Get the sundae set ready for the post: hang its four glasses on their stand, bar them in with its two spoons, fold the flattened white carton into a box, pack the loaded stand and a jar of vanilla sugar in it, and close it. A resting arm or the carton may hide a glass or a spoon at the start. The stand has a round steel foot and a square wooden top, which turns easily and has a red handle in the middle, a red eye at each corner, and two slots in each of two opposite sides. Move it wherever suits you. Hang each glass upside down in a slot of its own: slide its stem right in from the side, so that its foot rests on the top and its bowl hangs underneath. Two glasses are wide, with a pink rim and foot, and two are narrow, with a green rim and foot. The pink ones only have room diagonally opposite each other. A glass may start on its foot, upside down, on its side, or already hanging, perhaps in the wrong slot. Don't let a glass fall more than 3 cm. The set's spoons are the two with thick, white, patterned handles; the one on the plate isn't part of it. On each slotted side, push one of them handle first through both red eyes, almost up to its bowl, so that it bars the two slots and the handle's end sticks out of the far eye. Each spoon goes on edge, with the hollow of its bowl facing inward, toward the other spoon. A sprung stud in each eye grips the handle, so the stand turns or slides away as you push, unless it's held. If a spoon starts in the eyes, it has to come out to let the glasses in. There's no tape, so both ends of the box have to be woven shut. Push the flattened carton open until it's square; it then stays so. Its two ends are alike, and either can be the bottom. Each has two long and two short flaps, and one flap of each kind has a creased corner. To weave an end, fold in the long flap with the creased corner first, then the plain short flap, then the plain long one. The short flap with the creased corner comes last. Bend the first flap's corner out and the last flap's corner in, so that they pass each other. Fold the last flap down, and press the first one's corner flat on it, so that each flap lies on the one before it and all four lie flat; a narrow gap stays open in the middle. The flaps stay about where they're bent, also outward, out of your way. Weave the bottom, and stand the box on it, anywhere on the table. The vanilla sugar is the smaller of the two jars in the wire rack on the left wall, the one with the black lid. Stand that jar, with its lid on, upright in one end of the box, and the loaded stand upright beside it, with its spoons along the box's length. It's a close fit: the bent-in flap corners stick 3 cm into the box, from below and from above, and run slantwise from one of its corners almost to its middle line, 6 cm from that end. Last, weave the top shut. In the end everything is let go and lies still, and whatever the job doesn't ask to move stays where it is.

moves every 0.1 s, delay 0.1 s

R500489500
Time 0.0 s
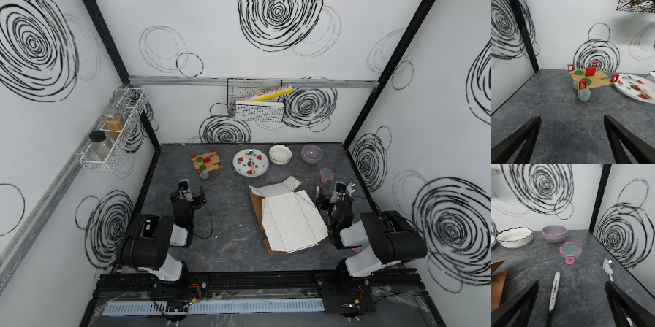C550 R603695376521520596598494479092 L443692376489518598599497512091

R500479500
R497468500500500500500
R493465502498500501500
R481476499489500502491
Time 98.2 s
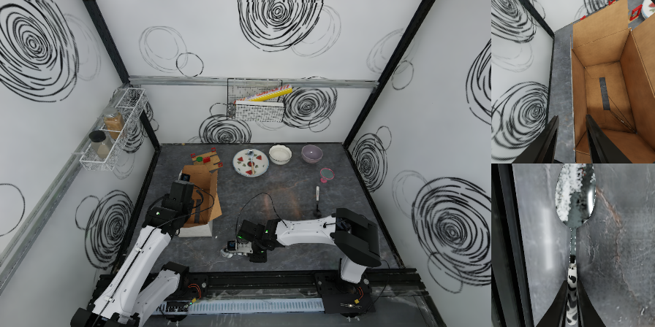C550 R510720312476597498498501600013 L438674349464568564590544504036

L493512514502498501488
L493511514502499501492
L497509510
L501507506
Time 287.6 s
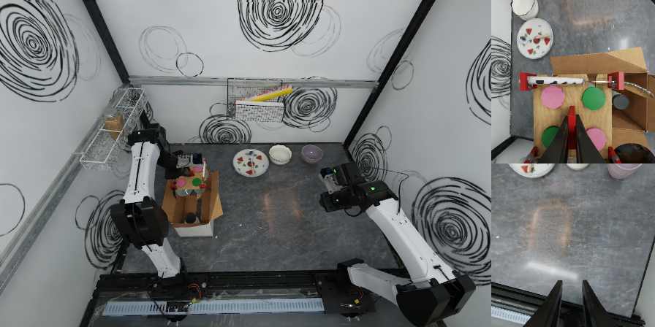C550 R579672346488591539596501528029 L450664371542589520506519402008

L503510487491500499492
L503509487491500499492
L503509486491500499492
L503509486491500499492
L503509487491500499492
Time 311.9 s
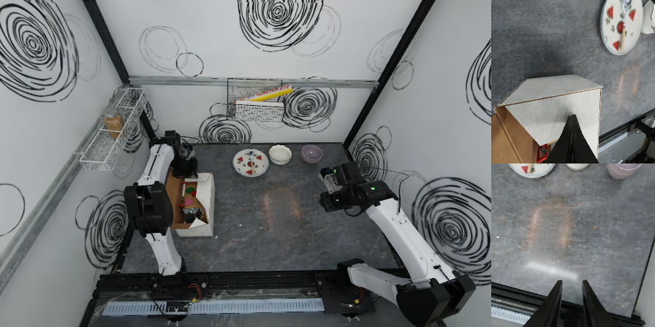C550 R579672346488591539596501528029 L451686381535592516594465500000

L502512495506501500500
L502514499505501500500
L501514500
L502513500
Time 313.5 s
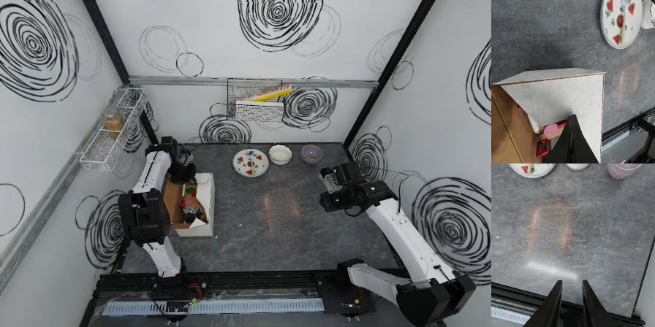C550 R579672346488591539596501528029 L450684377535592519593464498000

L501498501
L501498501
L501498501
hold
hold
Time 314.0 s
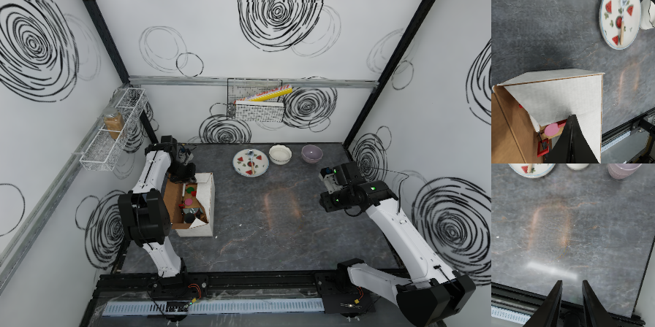C550 R579672346488591539596501528029 L450684377535592520593465498000

L494495493503500501500
L487491485505500503500
L476482469510501505500
L465476458513500507500
L458469451515500509500
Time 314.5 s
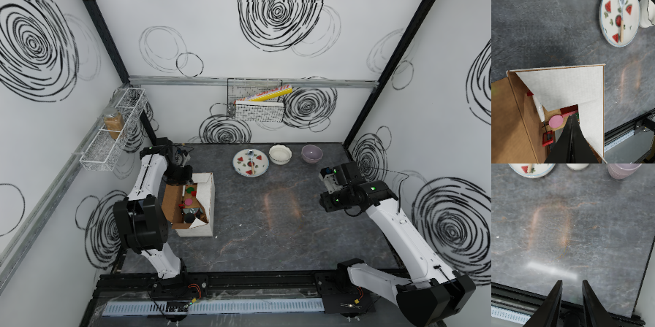C550 R579672346488591539596501528029 L444679370532591526595468496000

L457466450515501510500
L458466449513502511500
L459466448510502510500
L465471452507503509500
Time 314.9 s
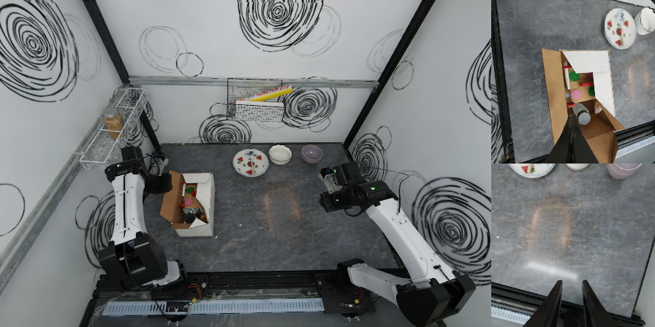C550 R579672346488591539596501528029 L428665354519588544598481496000

L470472457507504507500
L481484469506505503500
L488496477506505500500
L500519492504505495500
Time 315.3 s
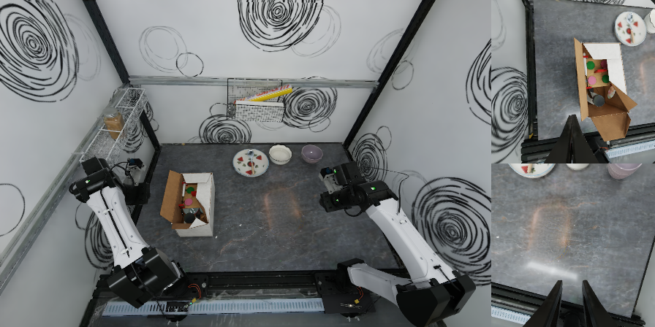C550 R579672346488591539596501528029 L416658343511587549599489497000

L507537503502504491500
L512552513501503488500
L510555521502502488500
L511543523503501490500
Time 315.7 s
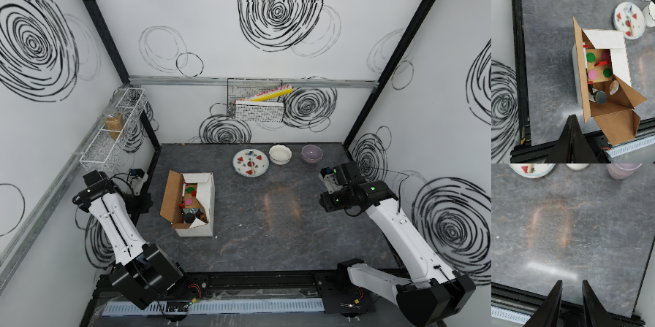C550 R579672346488591539596501528029 L419673342521587546598479495000

L513530522504500491500
L519509517505499494500
L525496512504498496500
L531490508504498496500
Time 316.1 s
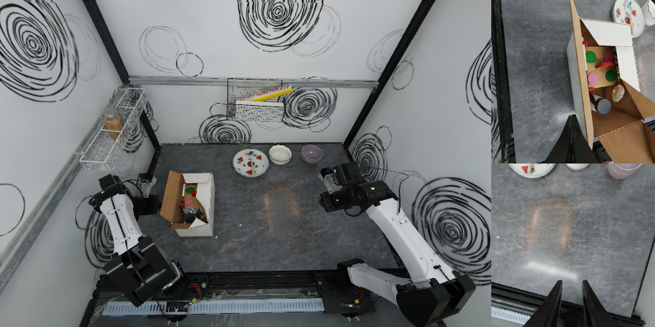C550 R579672346488591539596501528029 L423680346526585545597475493000

L534489504503497497500
L534497501501496496500
L534505501499496496500
L531514501499496496500
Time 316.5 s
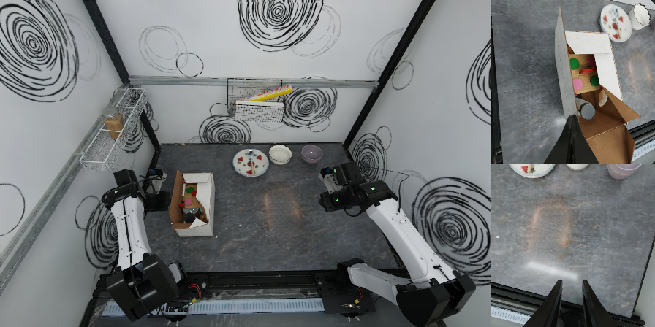C550 R579672346488591539596501529029 L434676348526583549596475490000

L529519501499496496500
L523525501499495497500
L518529501499495497500
L511529502499496497500
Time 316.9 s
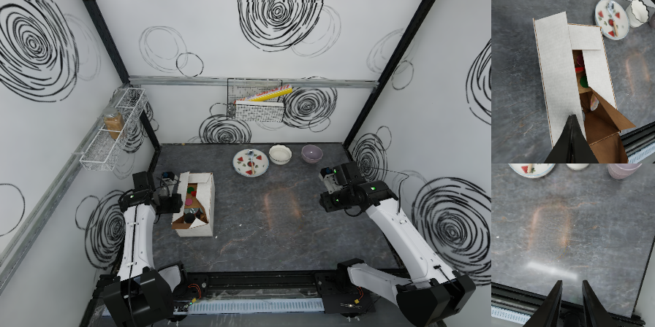C550 R579672346488591539596501529029 L443682348527583548596474491000

L507528502499496498500
L504520501499497498500
L502514501
L501510500
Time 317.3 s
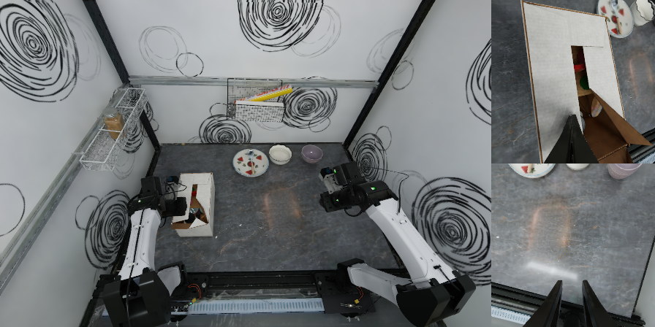C550 R579672346488591539596501529029 L444687349527583549596473492000

L501510499
L501503496
L501495494
L501488492
L501482490
L501483493
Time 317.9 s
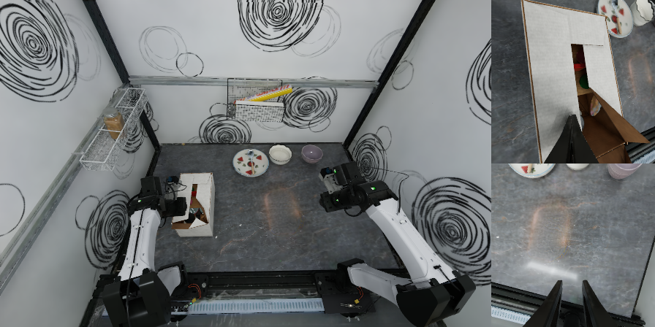C550 R579672346488591539596501529029 L445685348527584547596472493000

L500488496
L500494498
L500495499
L499495500
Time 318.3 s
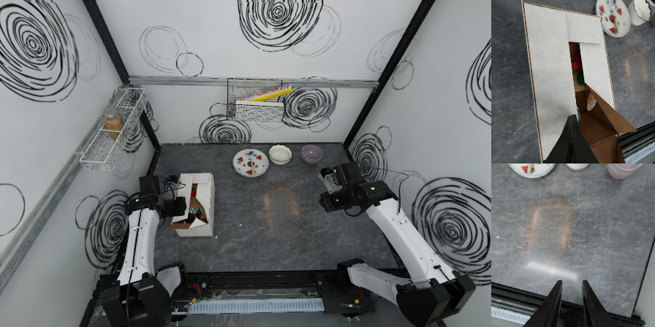C550 R579672346488591539596501529029 L445683346528584547596472493000

L499494501
L499494502
L499495502
L499497501
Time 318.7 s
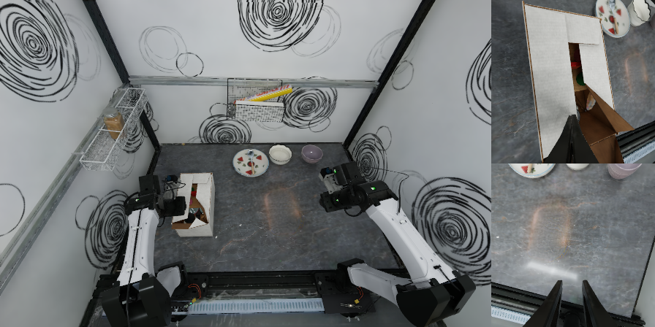C550 R579672346488591539596501529029 L445682347527584547596472493000

hold
hold
hold
hold
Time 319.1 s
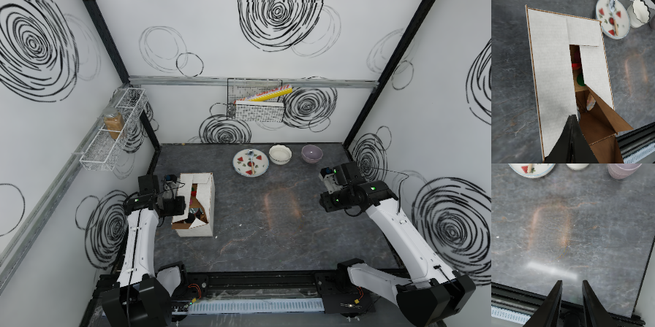C550 R579672346488591539596501529029 L444682347527584548596472494000

L502495491499498499500
L502490481498497499500
L503480464495493498500
L504475451493491497500
L508478441489486495500
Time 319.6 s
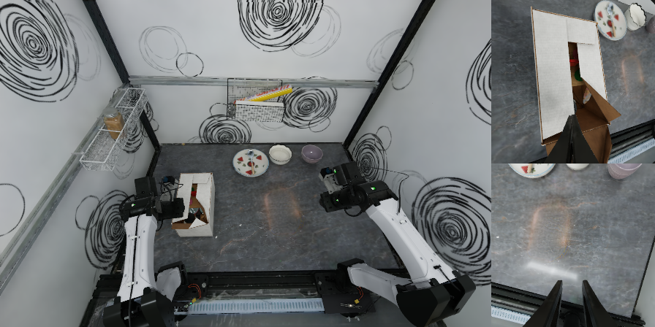C550 R579672346488591539596501529029 L445675339525583550596471499000

L511485434485482493500
L513497440483481492500
L512503447483480492500
L510511457484480492500
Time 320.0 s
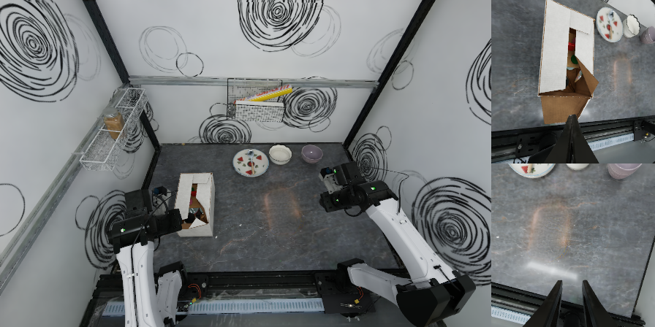C550 R579672346488591539596501529029 L449668322522584549593466517000

L508513463486480492500
L503521473490481492500
L499530481492483492500
L493542495495489492500
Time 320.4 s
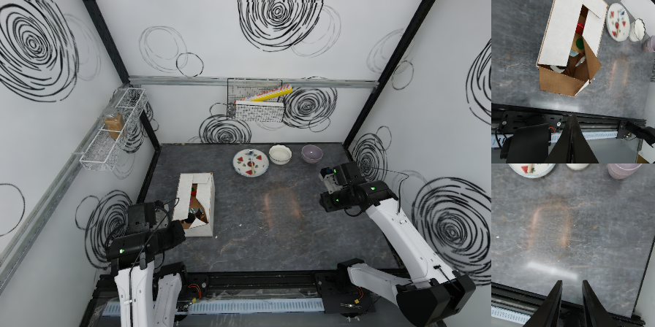C550 R579672346488591539596501529029 L451670314521586547586461532000

L491546506499495491500
L493535515503502492500
L498521521507509495500
L501501526507512498500
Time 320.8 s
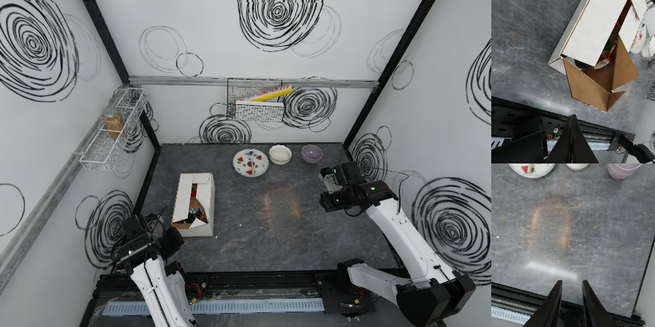C550 R579672346488591539596501529029 L447683315522585548576454546000

L501491528505509499500
L501486530503506499500
L498481532
L495486534
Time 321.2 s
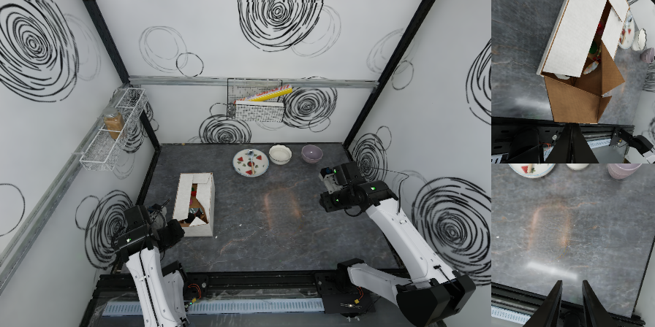C550 R579672346488591539596501529029 L448679322529583548579451537000

L494491535
L494499536501497502500
L494504538501497502500
L493511537502497502500
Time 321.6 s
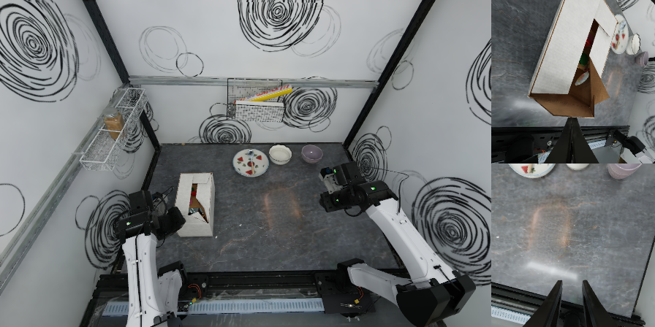C550 R579672346488591539596501529029 L448678331530583547579451537000

L493516536502497502500
L494522531503498503500
L496529525502499503500
L496530517502499503500
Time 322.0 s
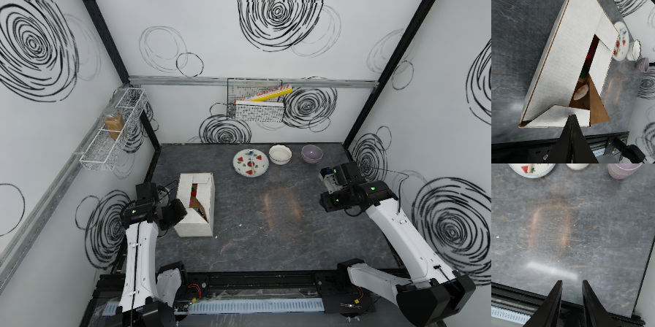C550 R579672346488591539596501529029 L447682340529583548578450538000

L497529512501499503500
L497521509
L497515506
L498514502
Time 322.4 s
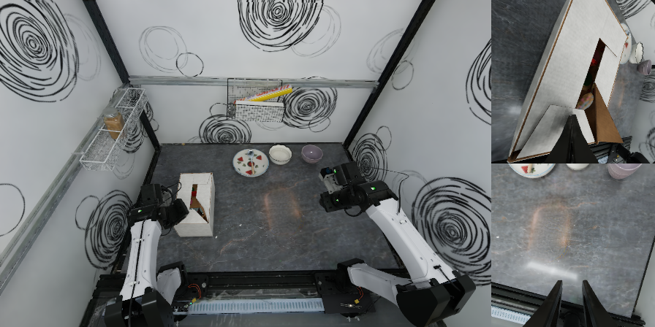C550 R579672346488591539596501529029 L447686343529581550578449537000

L498515499497500502500
L497507496497500502500
L496499495497500502500
L496492493497501501500
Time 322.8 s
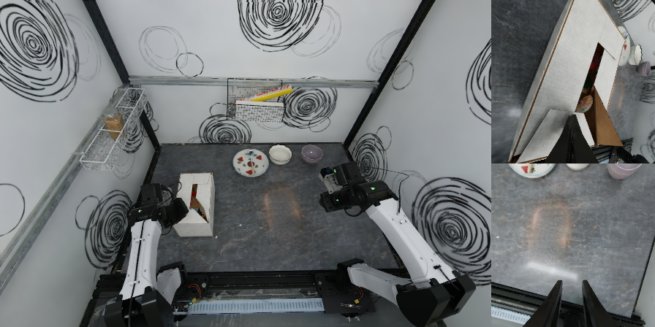C550 R579672346488591539596501529029 L446686344528581551578449537000

L496486493497501501500
L496488495
L499494496
L500499496
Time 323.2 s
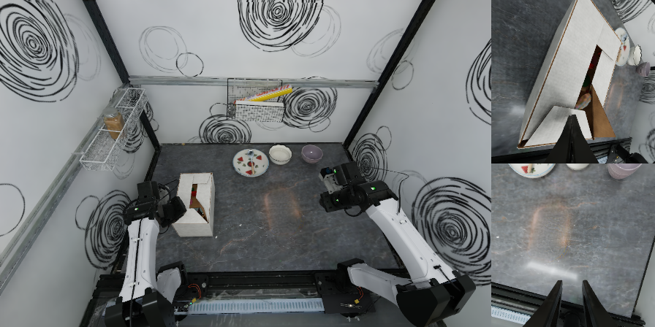C550 R579672346488591539596501529029 L445683343527582550578450538000

L500500497
hold
hold
hold
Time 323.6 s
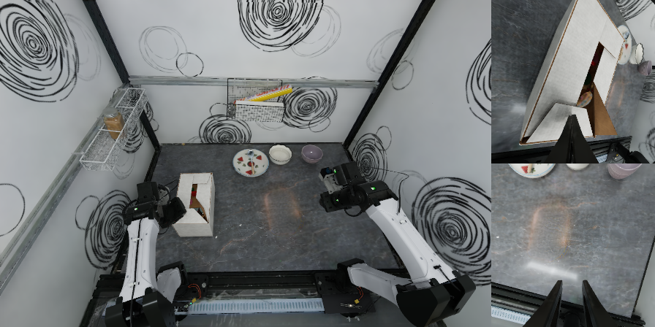C550 R579672346488591539596501529029 L445683342528583548578451539000

L500498501
hold
hold
hold
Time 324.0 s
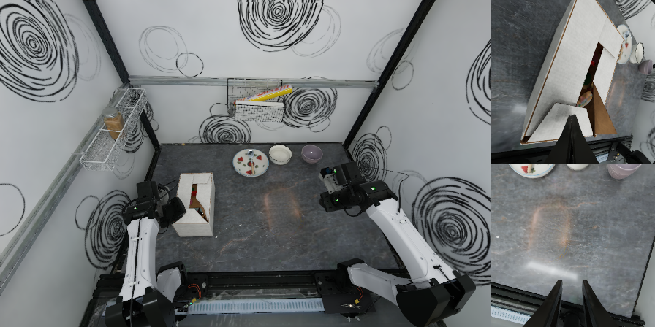C550 R579672346488591539596501529029 L445683342528583548579452538000

hold
L502489501499501501500
L504479501498501502500
L507462501497502504500
L509455498495502505500
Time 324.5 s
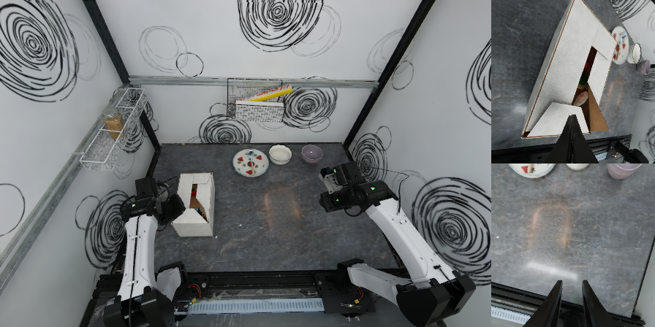C550 R579672346488591539596501529029 L446675344527583549580452536000

L515458496491503507500
L520467494488503509500
L525484493485503511500
L525496493484501513500
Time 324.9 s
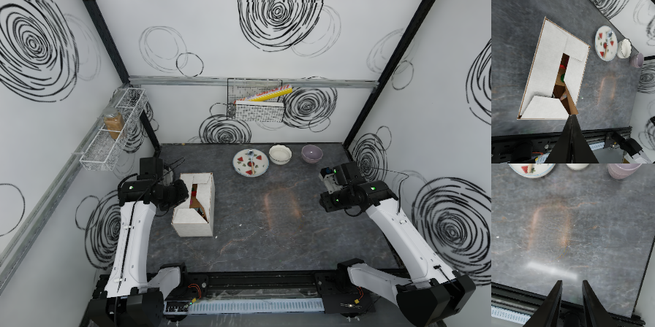C550 R579672346488591539596501529029 L454659346526586543587459528000

L523506495484500514500
L521510497486499515500
L519520499488499515500
L519528500490499515500
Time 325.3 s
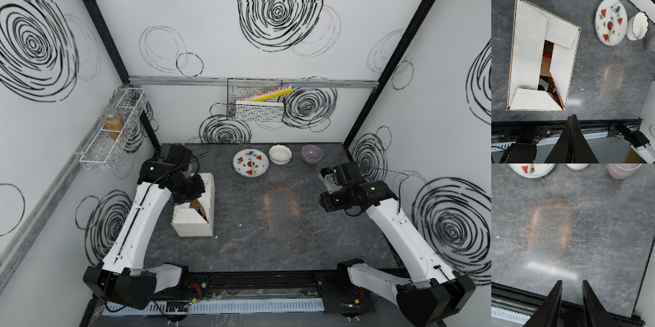C550 R579672346488591539596501529029 L464660346520593530592471526000

L514541501492499513500
L509552502494498512500
L502555502496497510500
L500549505498498508500
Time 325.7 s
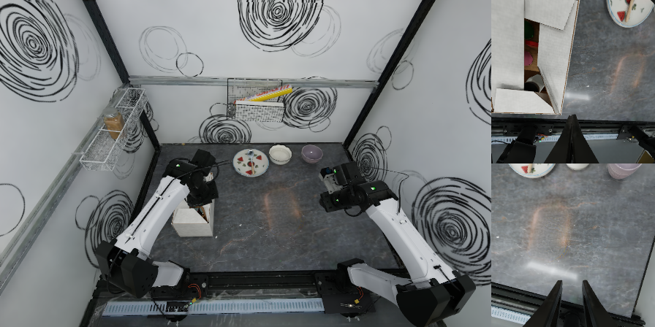C550 R579672346488591539596501529029 L470674344510598518596486525000

L492530502501498505500
L483516497502498504500
L474506490503498503500
L468501485503499503500
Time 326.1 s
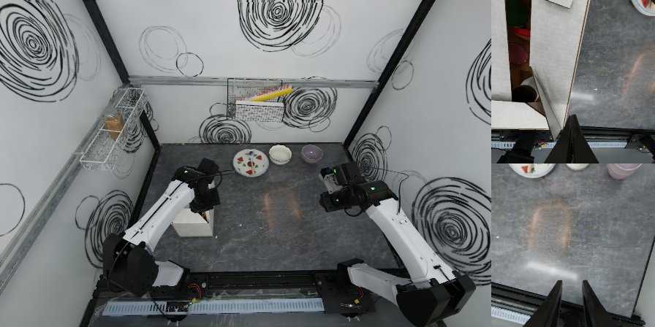C550 R579672346488591539596501529029 L469681344508598517596488526000

L470504484502500503500
L476510484499501503500
L481518484497502503500
L485521486497502503500
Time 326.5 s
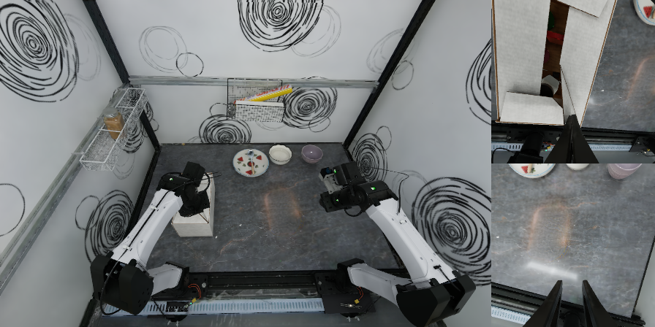C550 R579672346488591539596501529029 L460682341507598521595487527000

L489523489498502503500
L492524492
L494518494
L495514495
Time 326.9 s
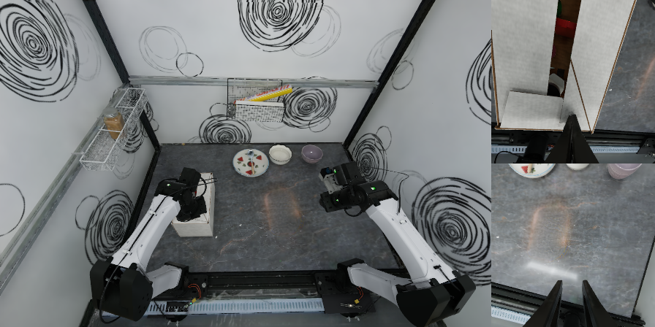C550 R579672346488591539596501529029 L458686339507598521596488526000

L496510495
L496510495498499502500
L495502493498499502500
L493495492498499502500
L492488490498499502500
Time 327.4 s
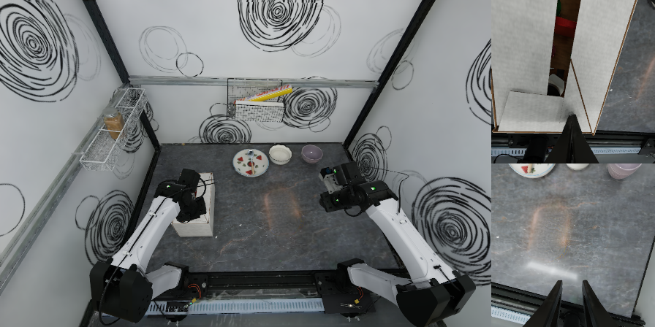C550 R579672346488591539596501529029 L457686339507597521596487525000

L492482490498500502500
L495483493
L496489494
L497496494
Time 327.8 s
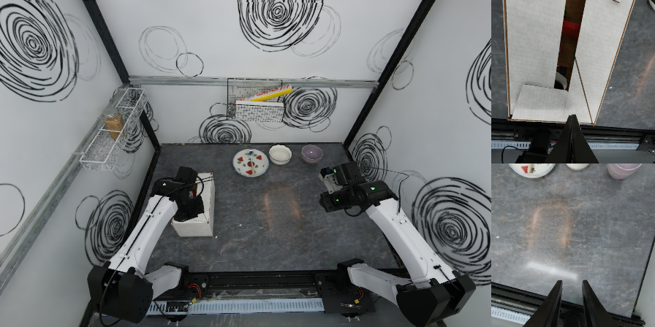C550 R579672346488591539596501529029 L456682337507598520596488525000

L497497496
L498497497
L498497498
L498496499
